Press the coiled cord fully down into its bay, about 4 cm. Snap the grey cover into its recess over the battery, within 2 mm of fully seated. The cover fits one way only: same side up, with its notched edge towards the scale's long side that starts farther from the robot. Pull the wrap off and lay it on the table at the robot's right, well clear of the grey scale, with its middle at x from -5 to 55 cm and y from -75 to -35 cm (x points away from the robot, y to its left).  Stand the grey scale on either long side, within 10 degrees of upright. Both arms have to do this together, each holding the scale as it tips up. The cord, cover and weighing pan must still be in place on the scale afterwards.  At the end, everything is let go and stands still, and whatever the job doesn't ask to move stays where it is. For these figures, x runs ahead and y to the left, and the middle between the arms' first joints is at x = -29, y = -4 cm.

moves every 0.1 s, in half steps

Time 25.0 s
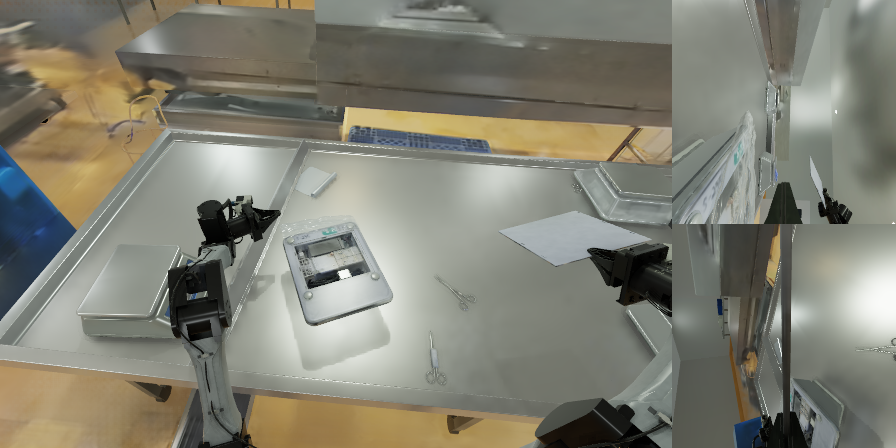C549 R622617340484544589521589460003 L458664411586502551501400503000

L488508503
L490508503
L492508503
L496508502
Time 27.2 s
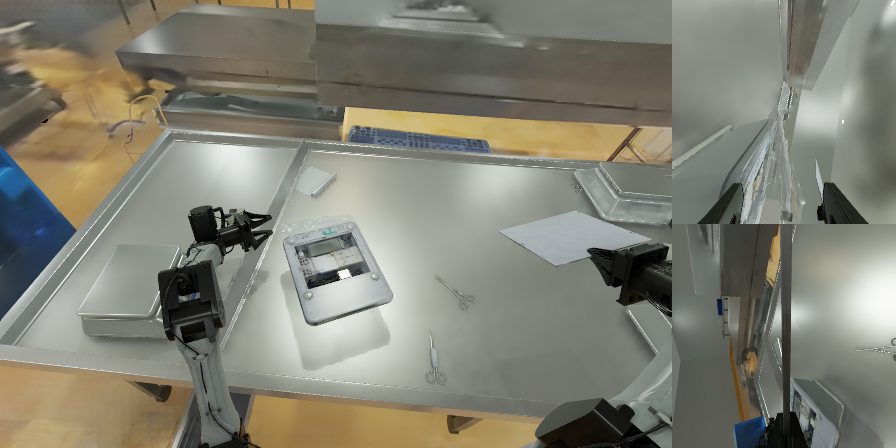C549 R622617340484544589521589460003 L451674408586513550504402519054

L515474483521514515500
L517476485521512515500
L519482487521512513500
L519478491519510511500
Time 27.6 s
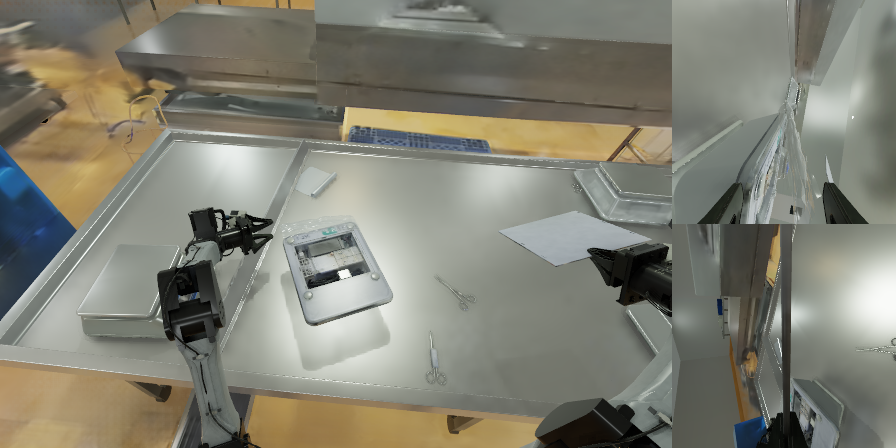C549 R622617340484544589521589460003 L451677405587517547509402517054

L518476493517508509500
L514474495514508507500
L512472497512506505500
L512470499512506505500
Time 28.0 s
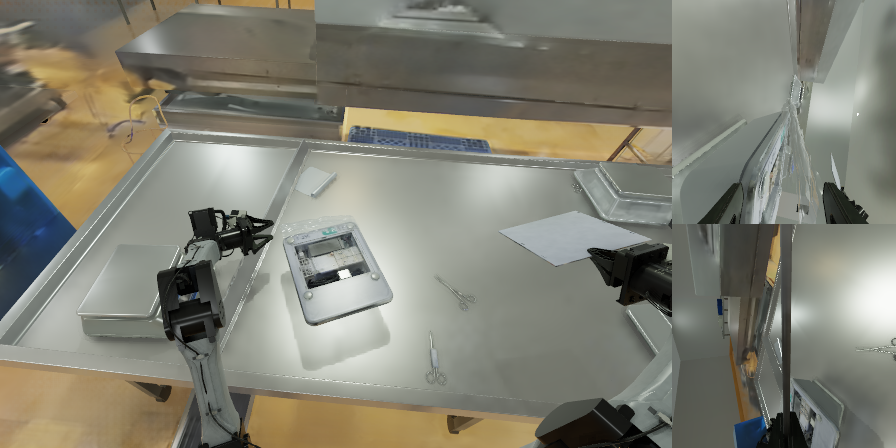C549 R622617340484544589521589460003 L452677405587518546512402515054

L512472499510504503500
L512472499510504503500
L512474499510504501500
L510474499508504501500
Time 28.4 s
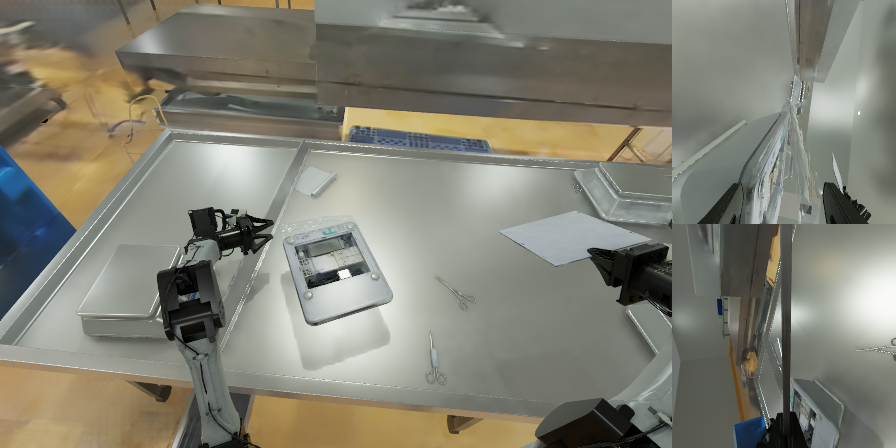C549 R622617340484544589521589460003 L451676405587517547513402513054

L510476497506504502500
L510478497506504500500
L508480497506504500500
L506484498
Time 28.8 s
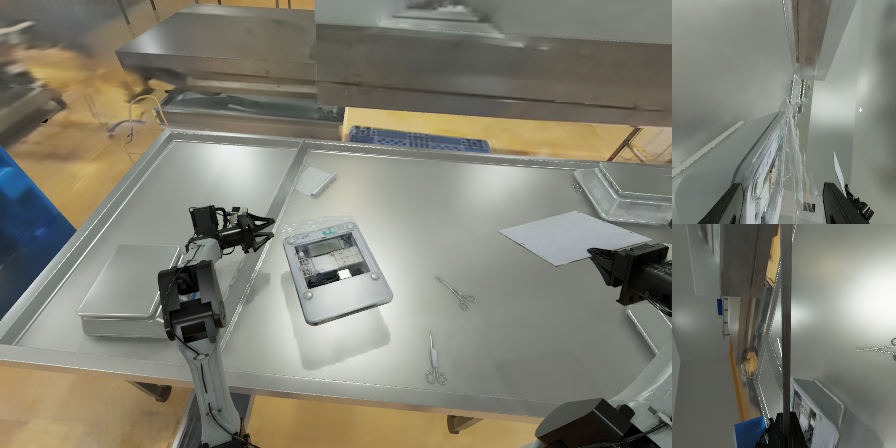C549 R622617340484544589521589460003 L453675405587517546514402511054

L502490496
L502494498
hold
hold
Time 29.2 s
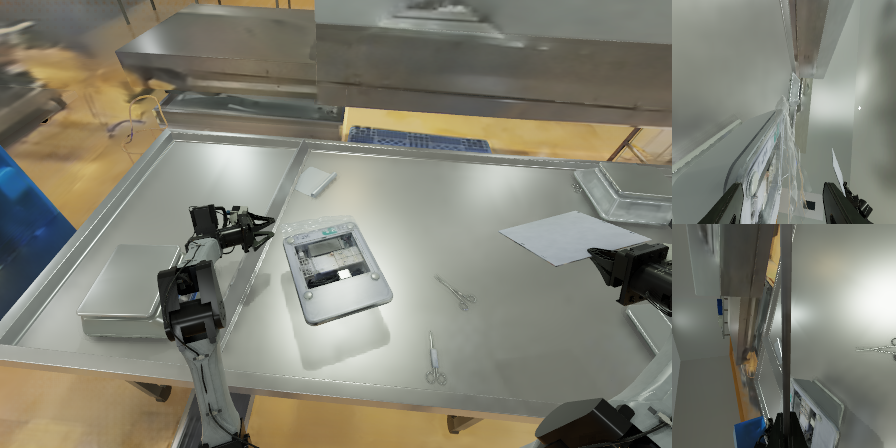C549 R622617340484544589521589460003 L453674405588516545513401510054

hold
L504498502
L510498503
L520498507
L529498510
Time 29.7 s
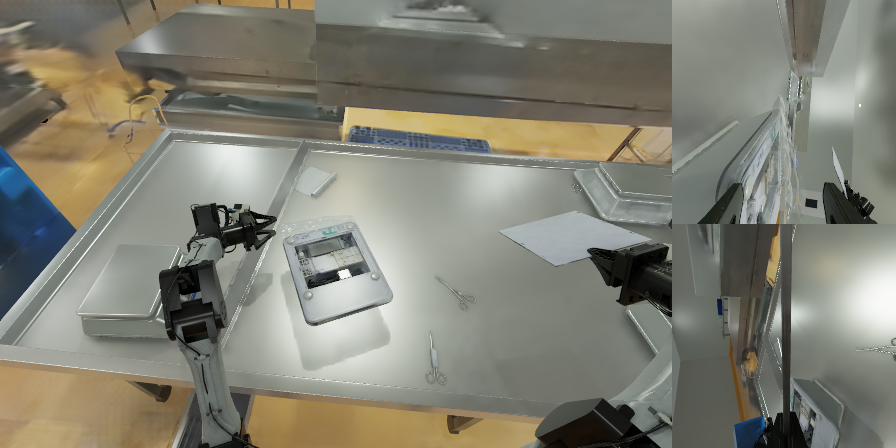C549 R622617340484544589521589460003 L455672406588515545514401507054

L533504514494498498500
L531514516490496499500
L529522518488494499500
L525526520488492501500
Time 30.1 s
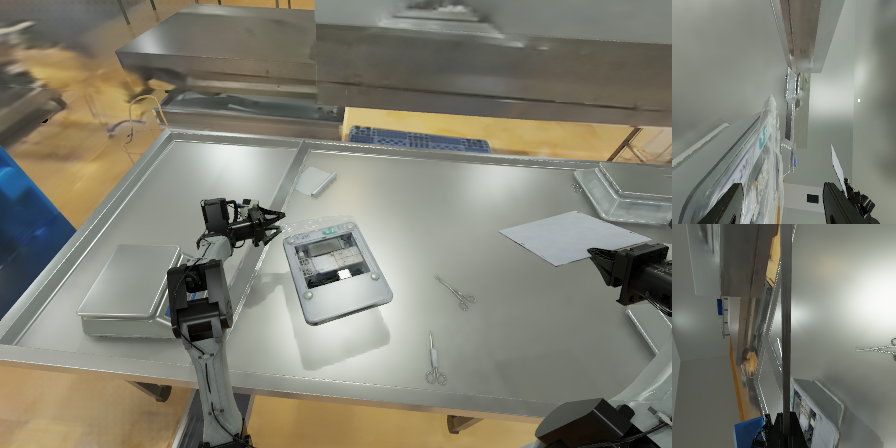C549 R622617340484544589521589460003 L461670408589514543513401505054

L519530519488492501500
L513534517488492501500
L501532514490492501500
L495534512490492501500
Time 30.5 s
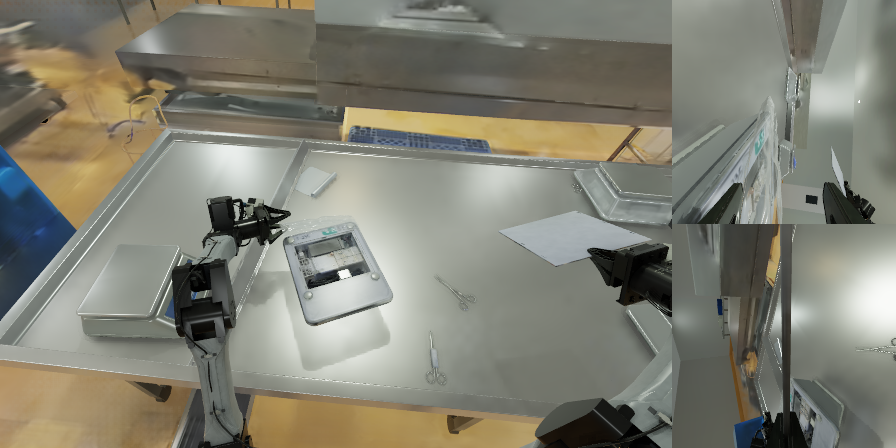C549 R622617340484544589521589460003 L464670408589515543513401507054

L493534510492492501460
L493532510492492501460
L495534508490492501468
L494536506490494501482
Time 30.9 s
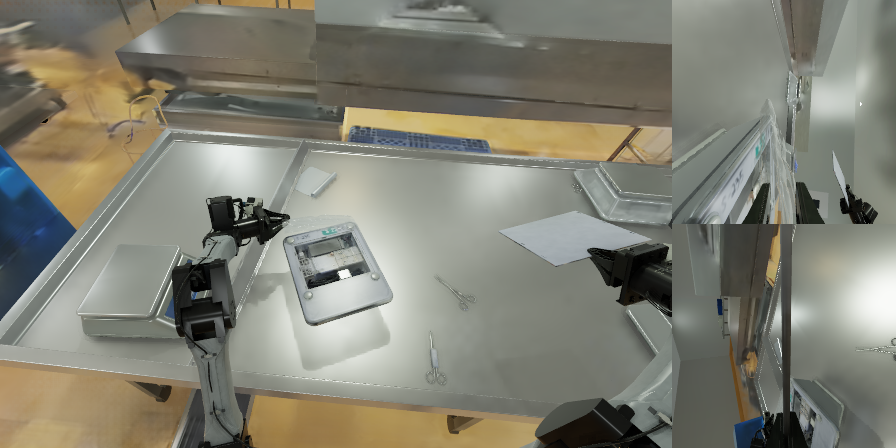C549 R622617340484544589521589460003 L464670410588515545514401506017

L496534504490496499483
L498532502492498499485
L498530502494498498485
L498530500494498498485
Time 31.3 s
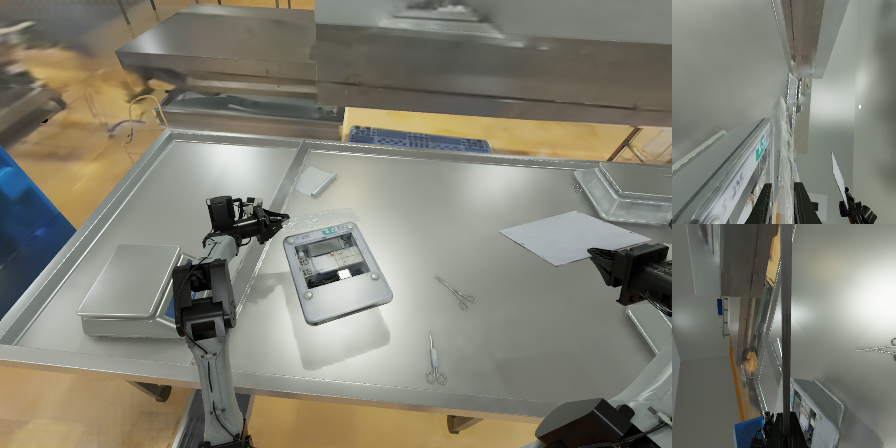C549 R622617340484544589521589460003 L464670410588515546514401507016

L498530498492500499490
L500522498494500498490
L500512498
hold
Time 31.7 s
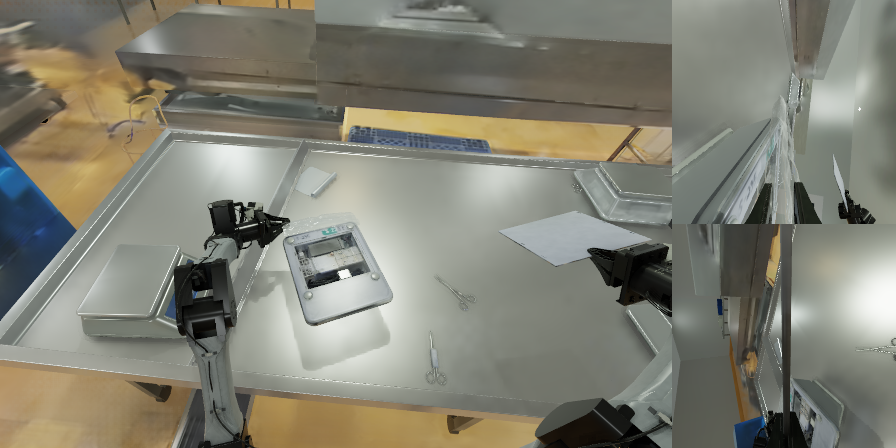C549 R622617340484544589521589460003 L464674410588516545513401511015

hold
L500496500
hold
hold
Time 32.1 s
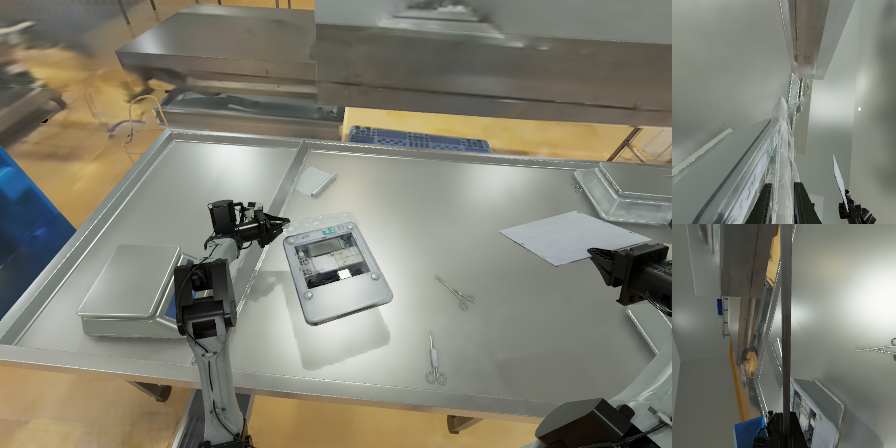C549 R622617340484544589521589460003 L464674410588516545513401510015

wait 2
L498496504
L497496510
L491486521
L488478531502500498490
L490448529510500493490
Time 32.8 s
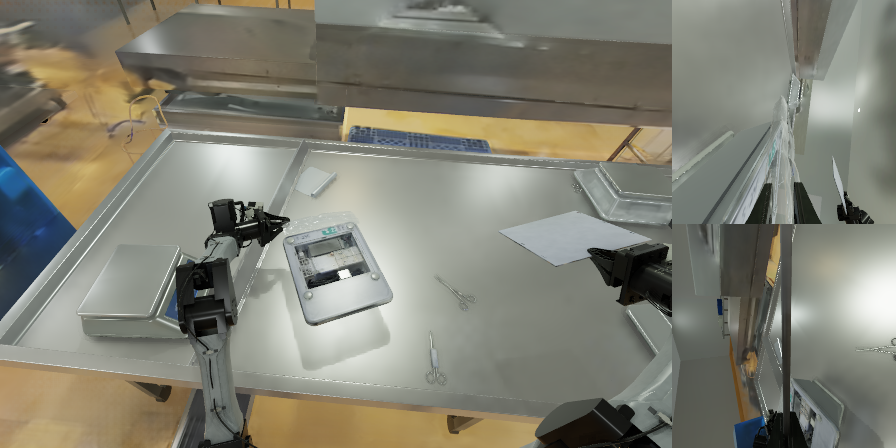C549 R622617340484544589521589460003 L463674412588516546512401511015

L491426521513500487490
L495426510509502485490
L496440500499502484490
L498458496495502488490
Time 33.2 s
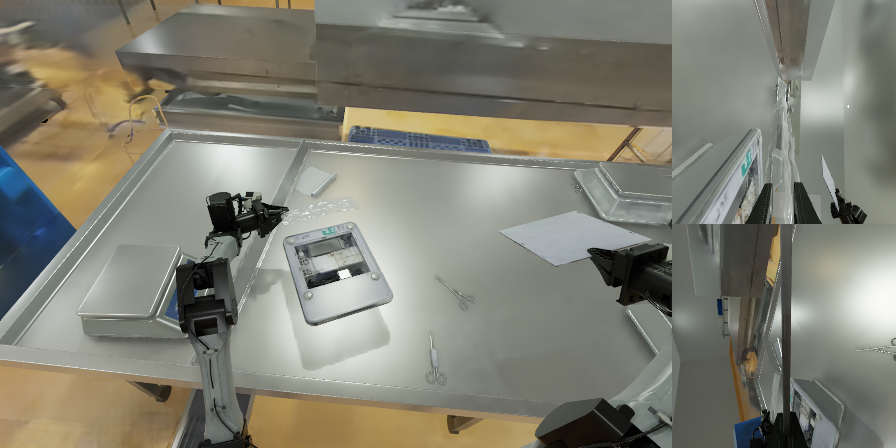C549 R622617340484544589521589460003 L463666415588508547507400503015

L498472496493502490490
L498480494496502494490
L498482494
L498486494
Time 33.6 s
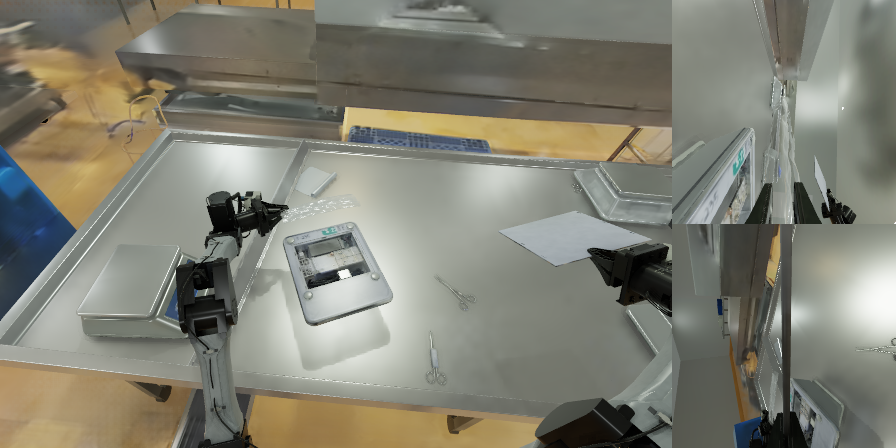C549 R622617340484544589521589460003 L463665415588507547504400506015

L498486494
L498486494
L500486496
L500486498
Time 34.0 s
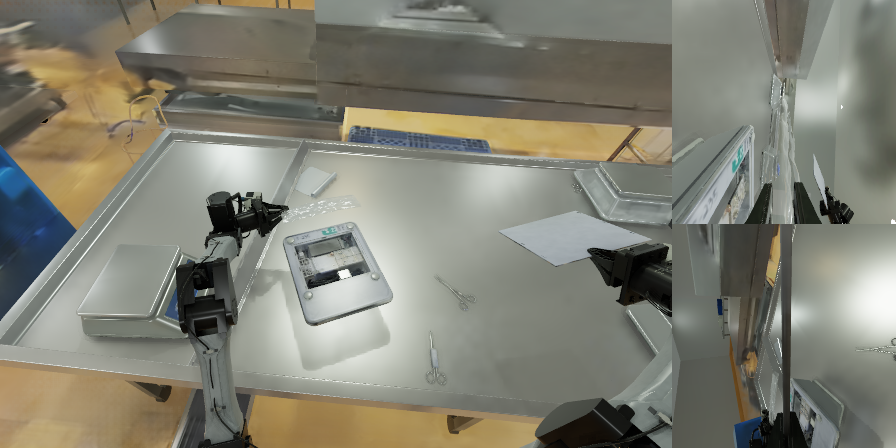C549 R622617340484544589521589460003 L463665414589506546503400507015

L498486498
L498486498
L498486500
L498488500
L498488500
L498488500
L498488500
L498490500
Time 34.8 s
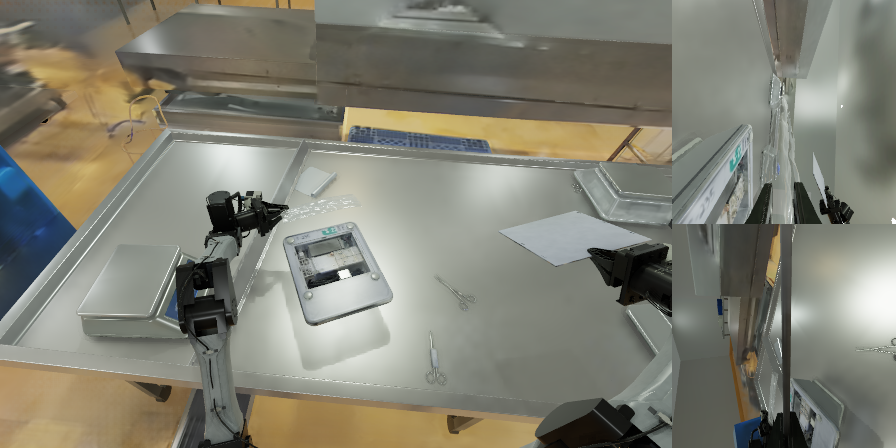C549 R622617340484544589521589460003 L463664414589506546504400506016

L498494500
hold
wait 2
L509500489
L519498479
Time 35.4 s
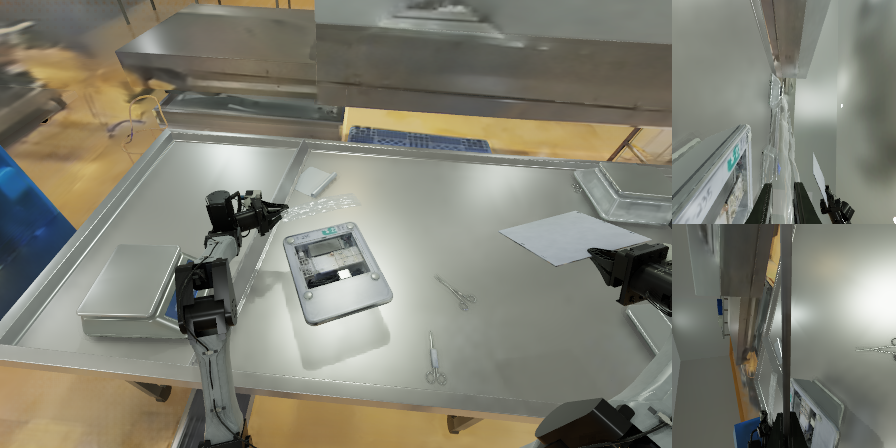C549 R622617340484544589521589460003 L463663413589506546504400505016

L545500451
L568500431496498502490
L596502408492496503490
L619500392494496502490
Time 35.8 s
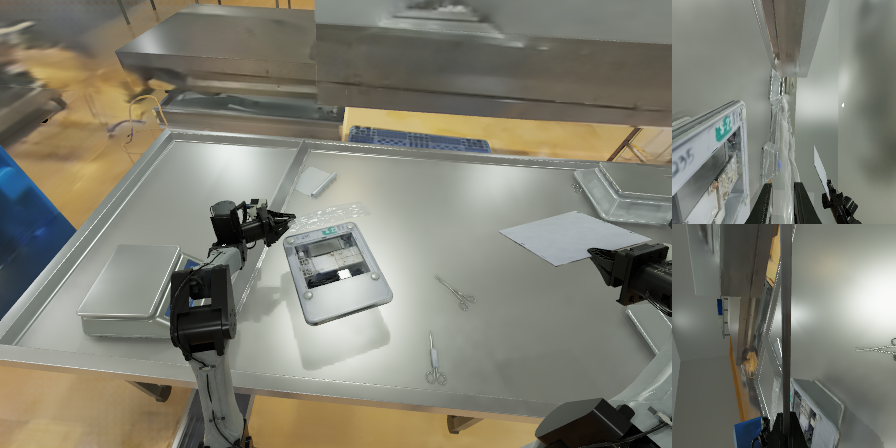C549 R622617340484544589521589460003 L473661399589506546505400504015

L627502384494496504490
L623508386492494503490
L617512388490490503490
L613516390488488503490
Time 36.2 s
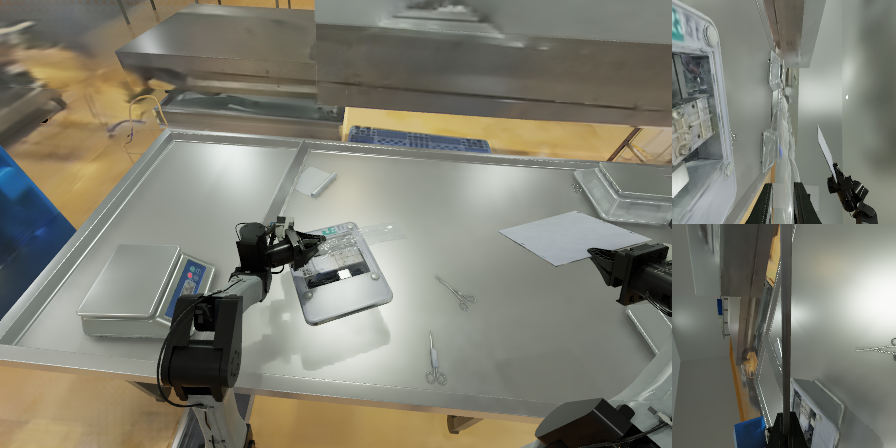C549 R622617340484544589521589460003 L494658377590508544507400503015

L611516391488486503490
L609516393490486505490
L612522401490484505490
L612526409490482505490
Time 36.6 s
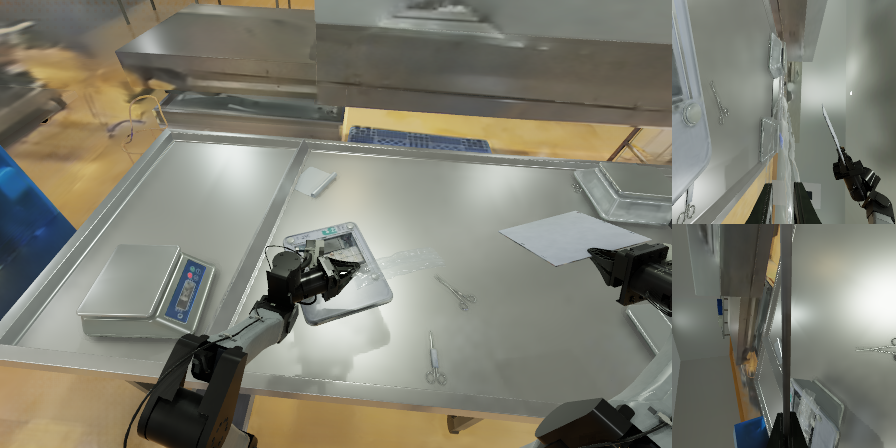C549 R622617340484544589521589460003 L515656354590509543509400503015

L618544432488480505490
L623556450488478507490
L631574476487476509490
L638598493485476513490
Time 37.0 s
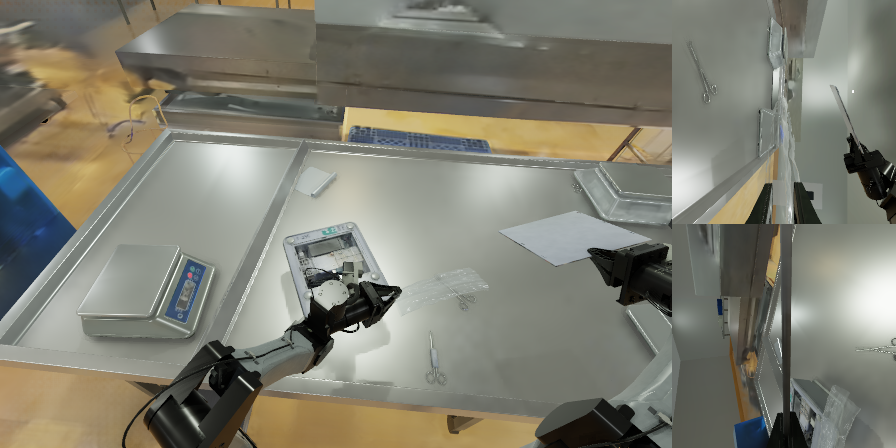C549 R622617340484544589521589460003 L538660341589511543511401505015

L647602507485474513490
L651584508491476509490
L655576506494476506490
L654580502495478508490
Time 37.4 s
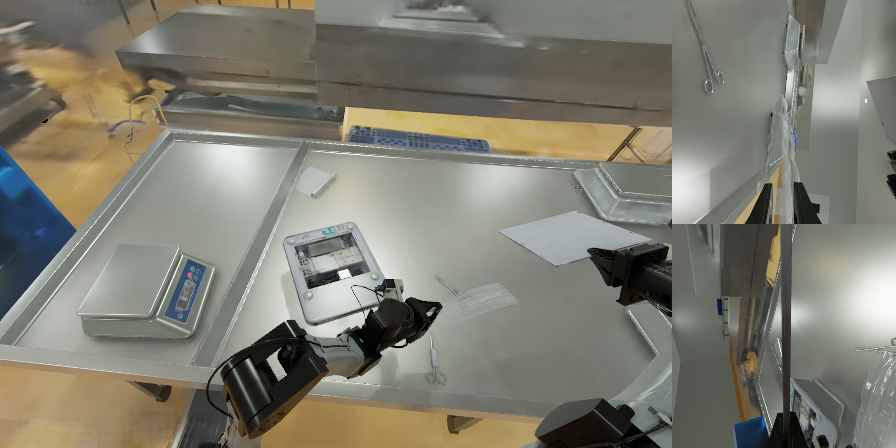C549 R622617340484544589521589460003 L565672338586517547514401508015

L654586498495480508490
L652590494493480508490
L638598493493482510490
L626604492493484510490
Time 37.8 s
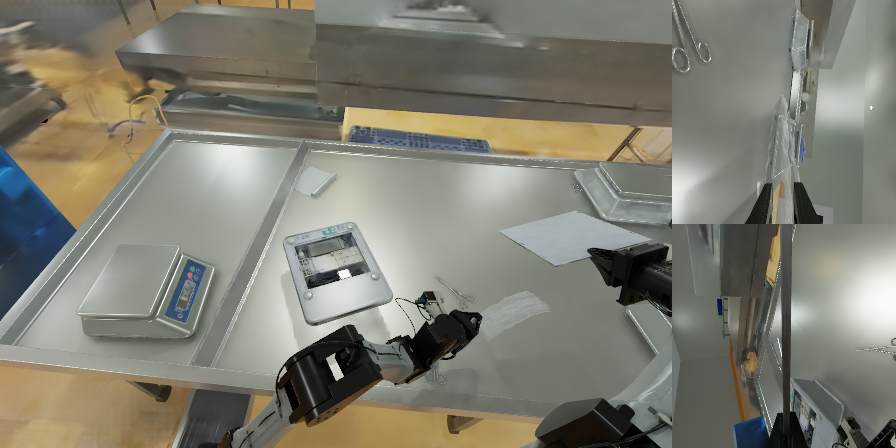C549 R622617340484544589521589460003 L591681336584519551516402510015

L600606494495486508490
L582610493496488506490
L554606493495490508490
L538602492495492508490
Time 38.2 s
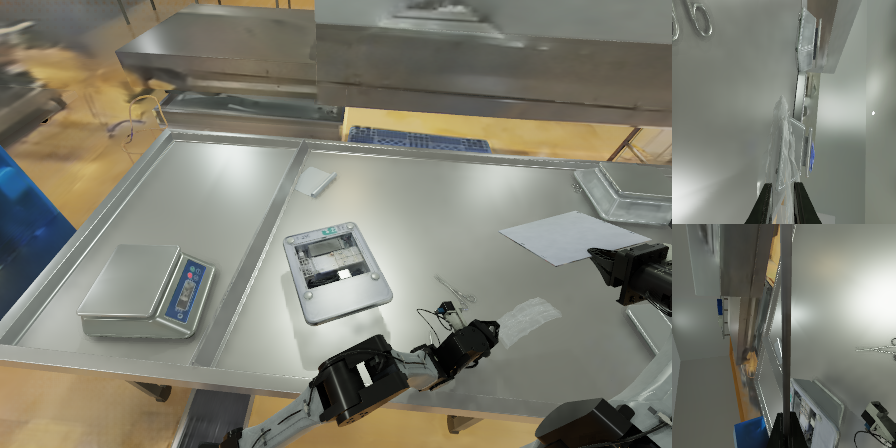C549 R622617340484544589521589460003 L603690336582519553516402511016

L522582493497494508490
L514570493497496508490
L511564491495496510535
L513564491491496515535
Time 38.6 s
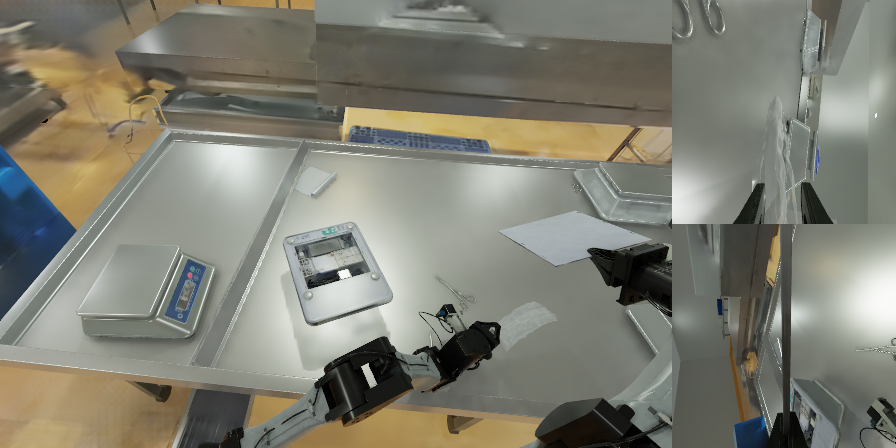C549 R622617340484544589521589460003 L605694336581521554517402512037

L514574493487496521525
L514582493485498523500
L512584493484498525500
L509584491482498527500
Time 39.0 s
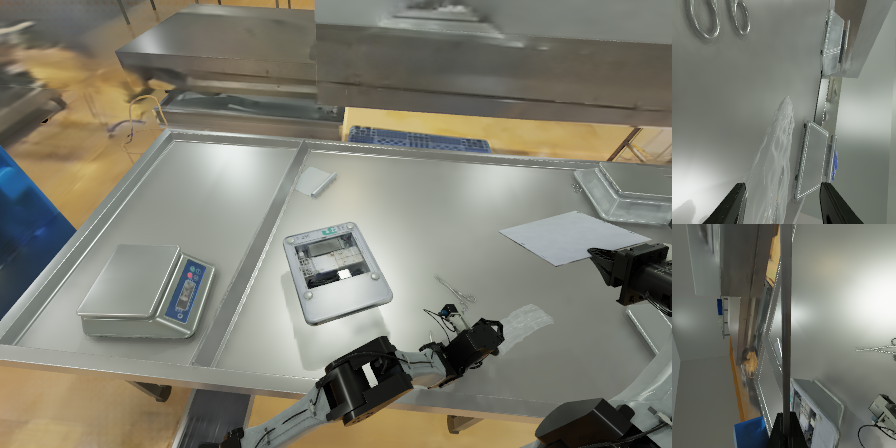C549 R622617340484544589521589460003 L606698337578534553528406519050

L497574484478498529500
L488564477478498529500
L480550471478498529500
L482518471480500525500
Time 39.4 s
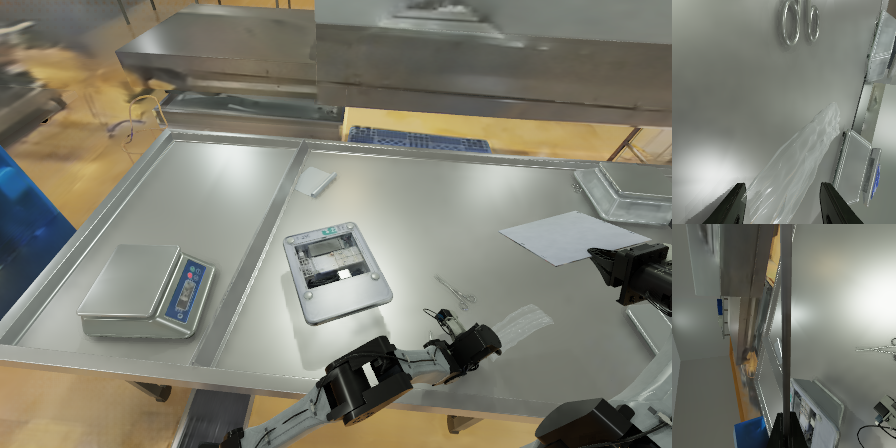C549 R622617340484544589521589460003 L601707335568555549546416530050

L482476467483500517500
L480456463489500511500
L484444467492500503500
L484446467
